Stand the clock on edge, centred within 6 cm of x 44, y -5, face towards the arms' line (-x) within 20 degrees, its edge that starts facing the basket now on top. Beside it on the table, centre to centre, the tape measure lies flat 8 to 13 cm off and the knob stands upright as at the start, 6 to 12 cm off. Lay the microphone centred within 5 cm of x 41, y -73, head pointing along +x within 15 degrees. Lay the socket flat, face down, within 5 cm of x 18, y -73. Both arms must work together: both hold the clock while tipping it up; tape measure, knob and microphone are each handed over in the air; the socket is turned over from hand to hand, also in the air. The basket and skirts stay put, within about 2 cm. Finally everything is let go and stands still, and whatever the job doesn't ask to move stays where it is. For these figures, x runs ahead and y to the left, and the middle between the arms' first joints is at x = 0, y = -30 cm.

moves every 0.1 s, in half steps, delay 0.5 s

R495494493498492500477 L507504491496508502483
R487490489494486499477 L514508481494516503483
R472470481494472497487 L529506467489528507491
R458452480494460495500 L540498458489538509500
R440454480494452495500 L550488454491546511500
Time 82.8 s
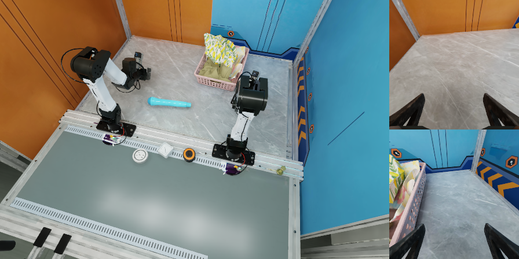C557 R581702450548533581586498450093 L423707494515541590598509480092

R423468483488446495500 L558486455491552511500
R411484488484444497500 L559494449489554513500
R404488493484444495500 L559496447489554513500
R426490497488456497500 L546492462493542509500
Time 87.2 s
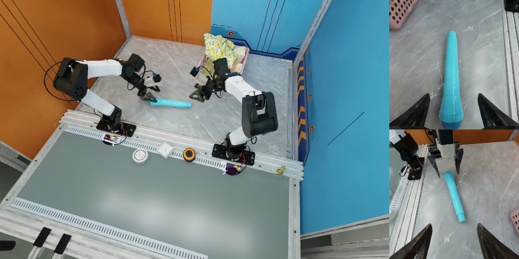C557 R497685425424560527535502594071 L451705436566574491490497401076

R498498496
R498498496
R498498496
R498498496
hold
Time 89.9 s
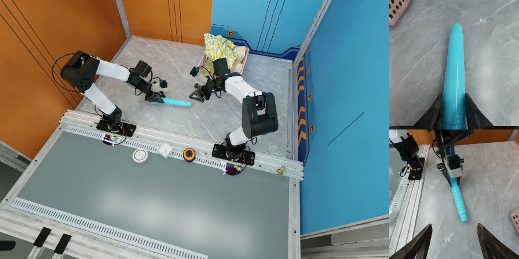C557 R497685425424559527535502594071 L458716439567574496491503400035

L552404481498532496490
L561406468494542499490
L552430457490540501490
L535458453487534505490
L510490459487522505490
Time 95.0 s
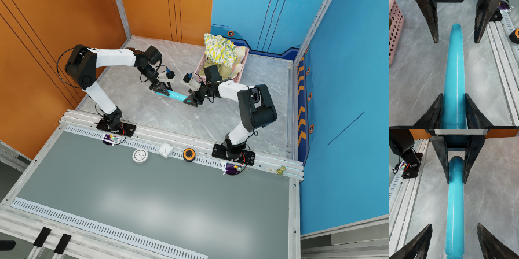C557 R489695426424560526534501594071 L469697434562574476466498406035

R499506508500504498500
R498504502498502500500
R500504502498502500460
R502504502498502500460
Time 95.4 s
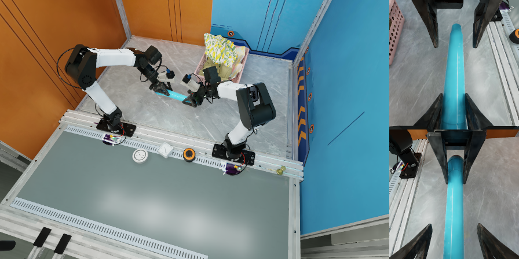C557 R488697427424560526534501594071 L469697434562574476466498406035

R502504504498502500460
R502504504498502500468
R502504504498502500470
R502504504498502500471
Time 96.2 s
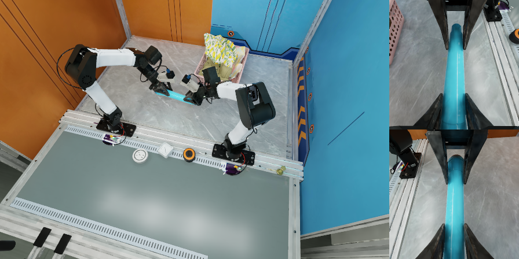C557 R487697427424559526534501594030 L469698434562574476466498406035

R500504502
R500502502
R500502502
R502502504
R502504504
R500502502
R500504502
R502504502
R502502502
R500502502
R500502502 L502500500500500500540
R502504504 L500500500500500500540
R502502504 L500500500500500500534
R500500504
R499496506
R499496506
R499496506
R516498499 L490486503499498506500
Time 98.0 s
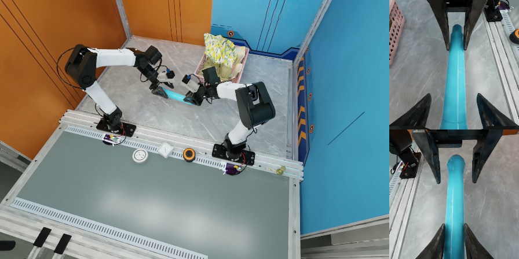C557 R488698426424560526534503594030 L469697434563574476466498406074

R533498491500498500490 L479472506499498510500
R556504481502502498490 L472446499501498512517
R572502479506504499490 L465428493505500513517
R565498476510502499490 L461434486507500513509
R560496481512506499490 L453458462508500519500
R561498488514510499490 L449486439508500525500
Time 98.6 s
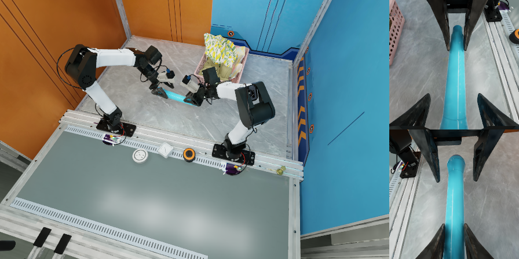C557 R489700426425562525535506593030 L468697434562574475466496406074

R567500492516516499490 L447502423507500531500
R566484502518520504490 L446516415507500535500
R561468510519522508490 L443528420509496537500
R557458513519522510490 L446532429511494537500
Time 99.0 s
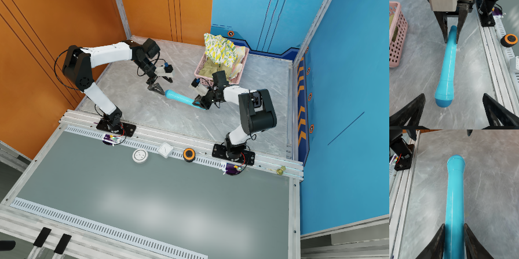C557 R501702423429564530543505590030 L466686432561576476466498406091

R555450515521522512490 L446534435513494535500
R553446515519522514490 L450536437515494534500
R549444515519522514490 L451536443515492534500
R549436517519522516490 L453536447517492532500
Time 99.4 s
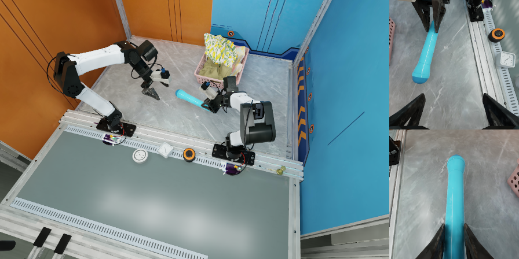C557 R514703423435562543556501583030 L461685418551583476460499408091

R550430519521522516490 L454534454518490528500
R552422521523522516490 L454536452520492526500
R533434517519514510490 L464526477516488520500
R539428518521514508490 L466526479518488520500
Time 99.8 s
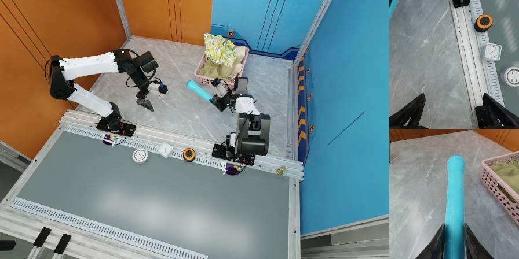C557 R525696426441555559569497573030 L456688403538590478454497411091

R550418523526516506490 L466528475520488520500
R566406526529522507490 L458534454520496522500
R576410525529526507490 L458532450520496520500
R578418523526526506490 L462526452523492516500
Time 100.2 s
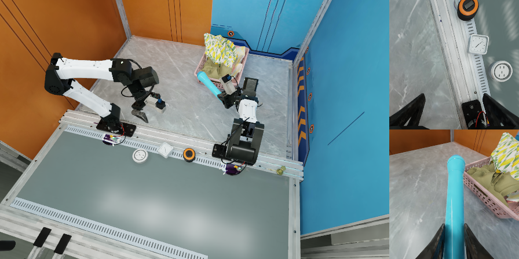C557 R534690427447548570579499561030 L450692391527594480449496414091

R578426521524526504490 L468520455523492512500
R580438522520526502490 L470520457523490510500
R584450522516528499490 L474518457523488508500
R588458522512528499490 L476516454524490506500
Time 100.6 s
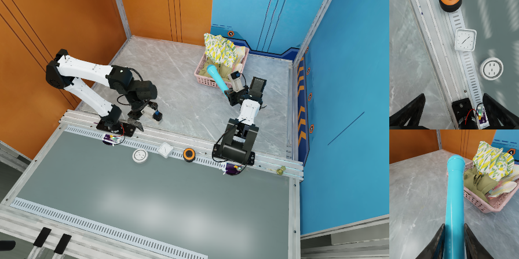C557 R543685429455542579587500549030 L445695381518597484446497416091

R592468523510528497490 L484516456520490502500
R596476523509530495490 L494518461516488498500
R598486521507532493490 L499520466513488493500
R581480520509524489490 L508512475509490491500
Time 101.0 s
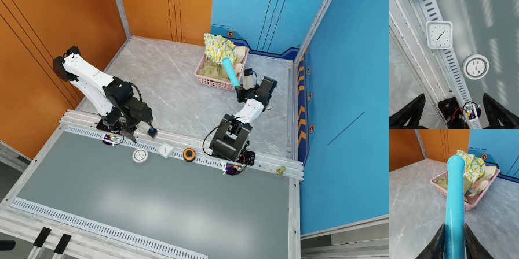C557 R556681430468538587594504533030 L438700369509599491442498418091

R579488519505524486490 L509512489507490493500
R581498520503524486490 L510514503507492493500
R590512520499528488490 L505520509507494495500
R577502517501524486490 L503522514508496497500
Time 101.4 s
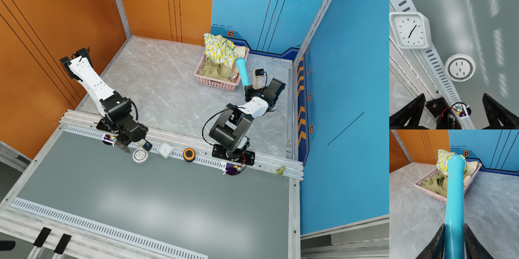C557 R569685432480540589598510517030 L433704360503600498441500419091

R575506519501524484490 L500518518510496499500
R577510519500524482490 L502510516510496497500
R585528520496526484490 L503506514508498497500
R571520515498522484490 L502506516510498497500
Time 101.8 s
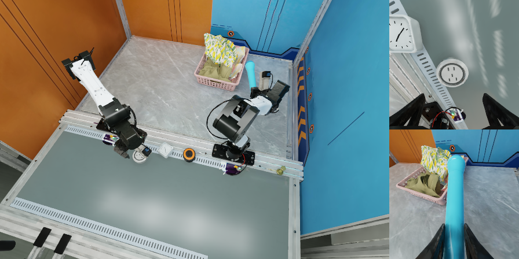C557 R578691433489545589599513505030 L433706357504600497443500418091

R565522516496522482490 L503504512506498497500
R562526520496522480490 L505500509504498496500
R562544522492524481490 L506498505502500496500
R550538519492520483490 L505496507
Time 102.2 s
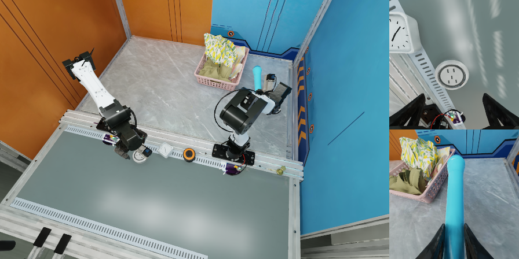C557 R586699434498551586599513494030 L433708357504600497444500417091

R544530520496518480490 L505496509
R542520520500516478490 L505496511
R542518522502514478490 L505496511
R535510515501512484490 L507496511
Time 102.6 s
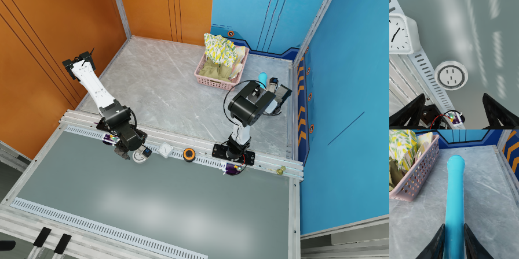C557 R593708434508558581598511483030 L433708356504600496444499417091

R524516506499510488490 L507496511
R518520500499508492490 L507496511
R512526499499506492490 L507496511504500496500
R509532495497506494490 L507496511504500496500
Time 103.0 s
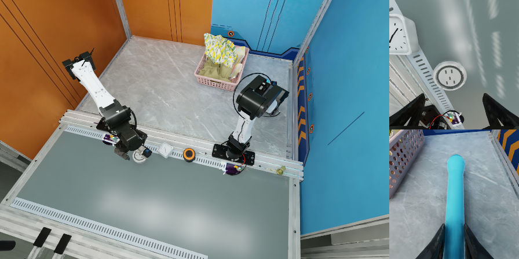C557 R597715436515561578597505477030 L433708356503600495444498417091

R505536490492506497490 L505496511
R501536488490504499490 L505496509
R499536486488504501490 L505496509
R498536484488504503490 L505496509
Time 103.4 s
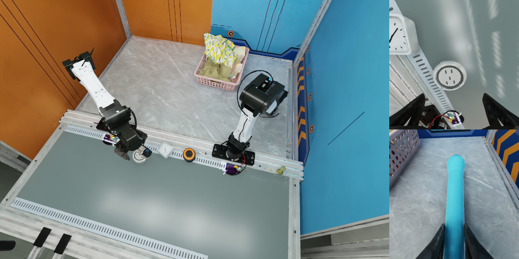C557 R599715438519558580597502475030 L433708356503600495444498417091

R496536484488504503490 L505496509
R494538483486504505540 L505496509
R492540481486504505540 L505496509
R489536485487502505535 L505496509
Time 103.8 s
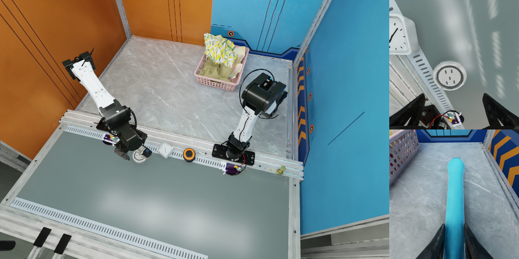C557 R600715439521555581597500475030 L433708356503600495444498417091

R492512495496498500500 L503496508
L504496504
L502496502
R500498504
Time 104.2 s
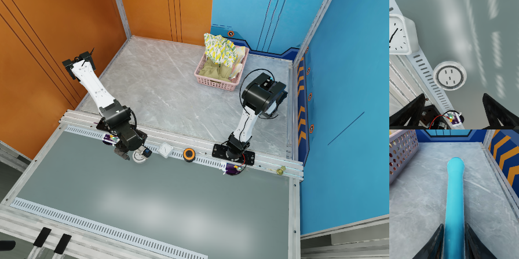C557 R600718438521558579596501474066 L433708356504600496444499417091

R502498504
R502498504
R502498504
R502498504
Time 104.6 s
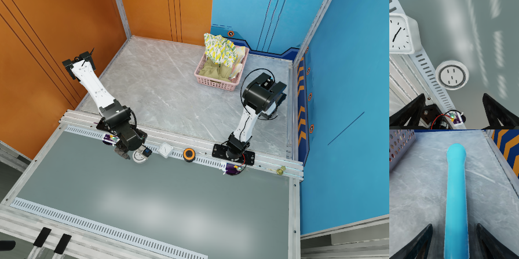C557 R599720437520560578596503474069 L433708357504600497443500418091

hold
R502498504
R502498502
R502496502
R502496502
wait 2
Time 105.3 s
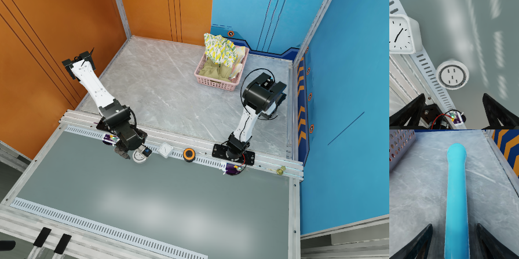C557 R598720437519560578597503474069 L433707357505600497443500418091

R508482499 L508512497498498498500
R512468497498500498500 L515522493496498496500
R509440493 L519540492496498496500
R509410493 L519558494
R507410493 L510568499
R505432488 L508566499
R501472486495502506500 L506558499
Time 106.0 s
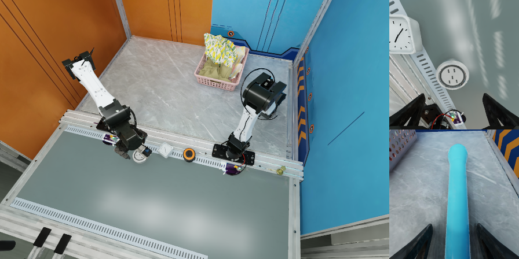C557 R598720437519561577597502475069 L434707356506600496444500417091

R499490486495502506500 L504554498
R499494492 L502546500
R498492496502502502500 L500540502
R500490498 L500530502
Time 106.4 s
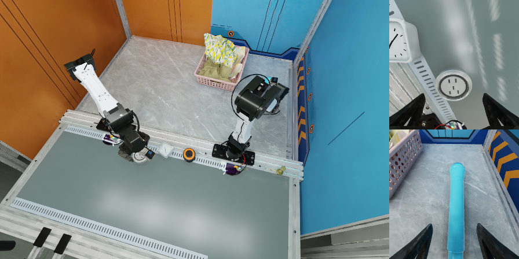C557 R599707437521557579597498476069 L436714356506600496445500417091

R502490496 L498524504
R503490494 L497520506502502502460
R503490494 L495520508502502502460
R502490496 L493520507504500504460
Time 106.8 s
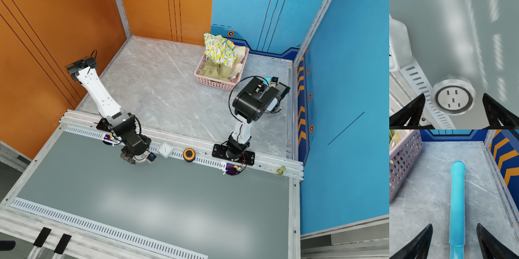C557 R598708436519560577597500476069 L436719355507600495444500417091

R503490494 L491520507504500504460
R505490494 L491520509504500504460
R505490494 L491520509504500504460
R503490494 L493504505502500502490
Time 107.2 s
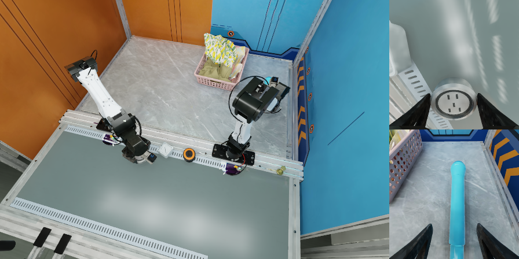C557 R598708436519560577597500476069 L437719355508599494444500417071

R502490496 L498488502500500502490
R502490496 L502466496493500493490
R505490494 L509448491483500486490
R505490494 L509454489483500486490
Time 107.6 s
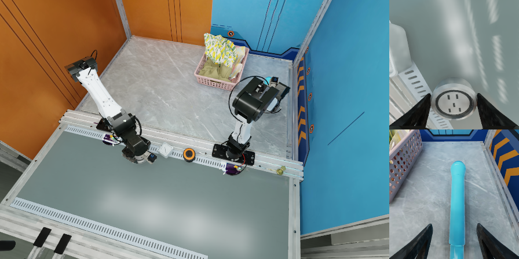C557 R598708436519560577597500476069 L437719355508599494444500417071

R505490494 L511460487481500484490
R502490496 L511472487481500486490
R502490496 L511472487479500484490
R500490496 L511478487481500484490
R500490496 L507488491485500489490
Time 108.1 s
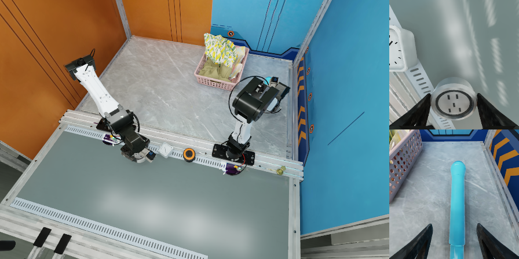C557 R598708436519560577597500476069 L438713354514598488444497417071

R500490496 L505496494489500491490
R500492496 L502496496491502493490
R500492496 L505500494493500493490
R500492496 L505504494494500495490
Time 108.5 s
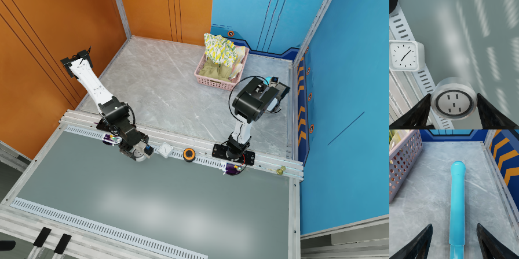C557 R598708436519560577597500476069 L439707353521595479444494417071

R500490496 L500512498498502500490
R502490496 L496516500502502502490
R500492498 L494518501504502504490
R500496498 L494518501
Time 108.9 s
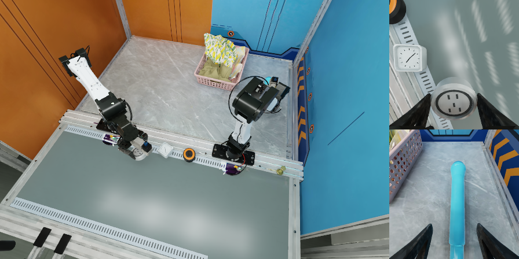C557 R598708436519560577597500476069 L439705353525594475444493418071

R500496498 L494518501
R500496498 L496516500
R500496498 L496516498
R500496498 L496516498
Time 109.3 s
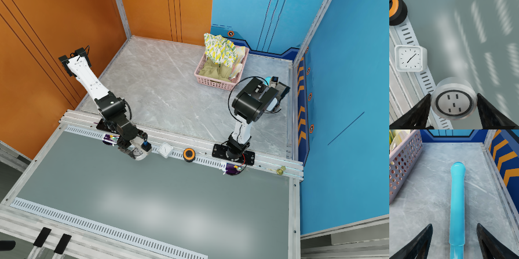C557 R598707436519560578597500476069 L439705353525594475444493418071

R500496498 L496516498
L498516498
L498514498
L498514498
L498512498
L498512498
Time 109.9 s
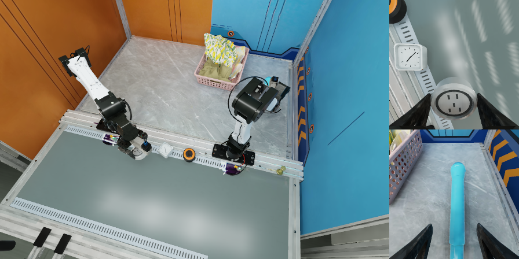C557 R598707436520560578597500475069 L439705353524594476444493418071

L498512498
L498510498
L498510498
L498508496
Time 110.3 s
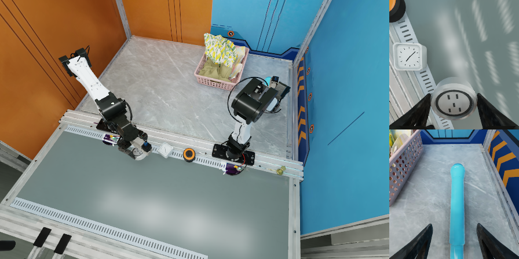C557 R598707436520559578597501475069 L439705353523594477444494418071

L500506496
L500506496
L500506496
L500506496
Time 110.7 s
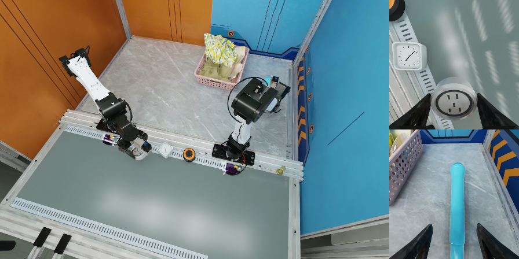C557 R598707436519560578597501475069 L438706353523595477444494417071

L500506496
L500506496
L501504494
L501504494
L501502494
L501502494
R489484505501498506522 L514498501492498495490
R479468512505496511522 L526494506487496491490
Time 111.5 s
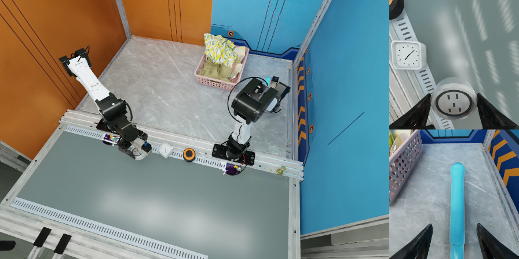C557 R598707436519560578597501475069 L438706354523595478444494418071

R457456514506494523513 L546482522482492480490
R440448517507494531500 L561468532481490472490
R436450518505492533500 L564464528481490470490
R426460515502490538500 L566462528483492468490
R421470511500490542500 L569462531483492466490
R423476509498490540500 L566464528483492466490
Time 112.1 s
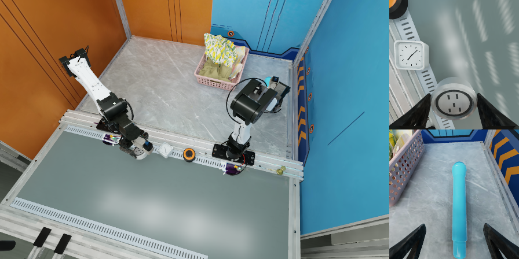C557 R595705435517560578597506475091 L441707356526594476446493416071

R417476506498490542500 L569458531483492462490
R417472508498490542500 L571454531484492460490
R423474507500490538500 L570454529483492462490
R421478503498490540500 L571450531484492460490
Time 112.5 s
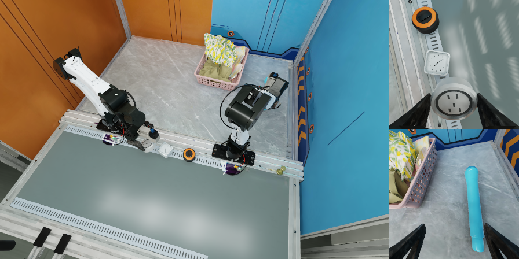C557 R586699436504560580595522479091 L450703364540588473454494411071

R420484499496490542500 L573446533484492456490
R424490497494490540500 L569446531486492459490
R418490496494490542500 L571442533486492457490
R414490494494488544500 L573440537486492455490
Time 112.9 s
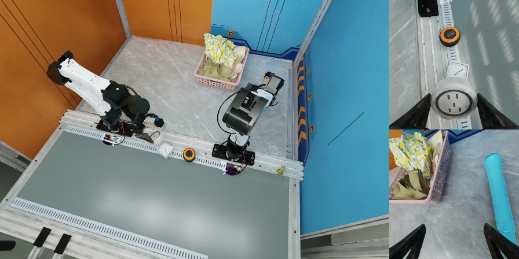C557 R573698436489560579590540482091 L459700373555580474463496407071

R420492493494488542500 L569444537486492457490
R420486493496488542500 L567440540488492455490
R420482493498488542500 L568434543488494453490
R422478495498488540500 L564430542488494453490
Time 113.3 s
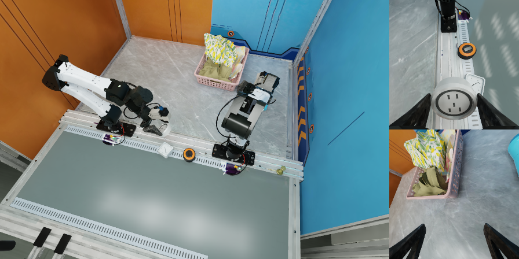C557 R563696436476558578582555485091 L467697380567571476470496405071

R426472495500486540500 L564426548489494451490
R428468495500486540500 L562422550489494449490
R432470494498486538500 L556422547491494451490
R431466490498486538500 L554418549491494449490
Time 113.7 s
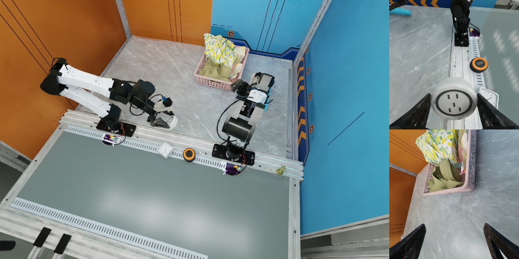C557 R552694435461553576570570487091 L475694389578560480480494402071

R433462488498484540500 L551412553491494447490
R437464488499486536500 L547414553491494449490
R441462488499484536500 L545408552493494447490
R443460487497484536500 L543398552493496443490
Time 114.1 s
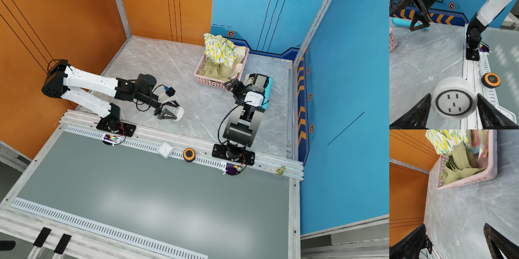C557 R541691433448545573556582489091 L482690400587548485488492401071

R445456485497484536500 L543394556495496443490
R442450479496482540500 L540394562495496441490
R440446472496480542500 L540390564496496439490
R450452477495482536500 L535390553499498442490
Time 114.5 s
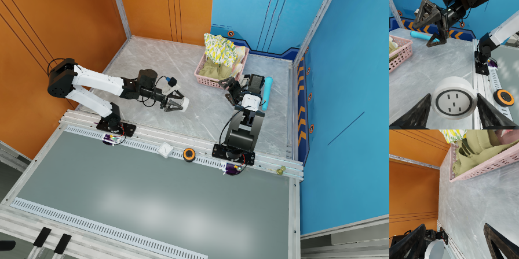C557 R532687431437535569541591491091 L489685410594534490494488401071

R452446473493480535500 L528392541501500448490
R456446472493478535500 L523394528504502452490
R461452470493480531500 L518404522506504458490
R460460478493484528500 L511420511507504467490
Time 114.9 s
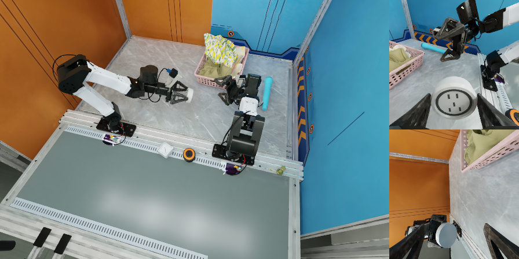C557 R524681428427524564523597490091 L494682421598519496500482402071

R463464487494486524500 L508428503509504473490
R465468493494490520500 L506432499508504475490
R476474498497494514500 L504438498508504477490
R480482504499496508500 L504444498508504481490
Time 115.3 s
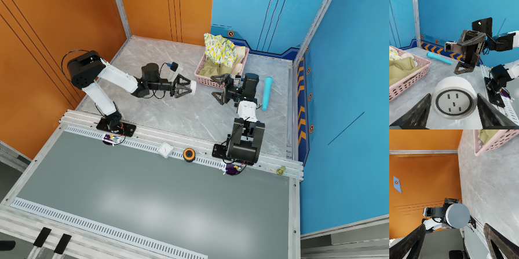C557 R518674424419513557507599487091 L498677427600507499501479402071

R483490510 L504452500508502483490
R481494514 L504458500507500485490
R484500517500502502500 L502460502507500487490
R491500515 L502460500505500486490
